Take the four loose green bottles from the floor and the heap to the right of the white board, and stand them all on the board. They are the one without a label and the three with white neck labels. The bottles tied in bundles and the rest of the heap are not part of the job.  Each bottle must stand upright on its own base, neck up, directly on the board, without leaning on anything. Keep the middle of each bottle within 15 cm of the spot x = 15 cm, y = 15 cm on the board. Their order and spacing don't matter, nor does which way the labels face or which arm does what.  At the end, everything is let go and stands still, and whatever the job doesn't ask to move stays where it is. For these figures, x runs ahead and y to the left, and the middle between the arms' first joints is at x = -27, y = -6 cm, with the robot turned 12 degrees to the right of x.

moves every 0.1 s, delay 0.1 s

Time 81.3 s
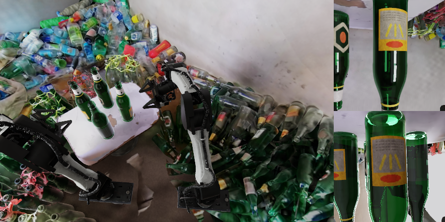C558 R474680380413543476525497403093 L395673352549544575416501554094

R500477498501501504500
R500477498501501504500
R500477498502500504500
R500478498501500504500
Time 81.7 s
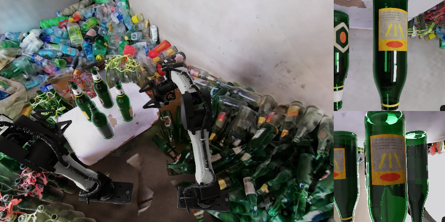C558 R474680380413543476525497403093 L395673352549544575416501554094

done
